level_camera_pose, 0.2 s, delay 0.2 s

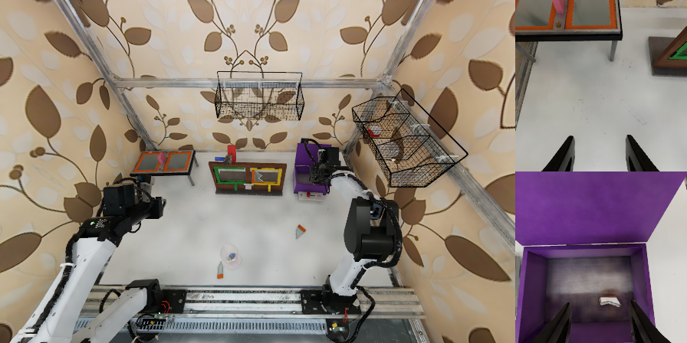R 281 688 542, 5 78 62, 100 0 -8, 53. L -371 602 344, 0 71 71, 100 0 0, 45. Camera 801, 0 78 63, 100 0 0
R570672386505578562600500492053 L407651336500571571600500500045

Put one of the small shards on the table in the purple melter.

R566667371507585552598504480070 L407650336500571571600500500046
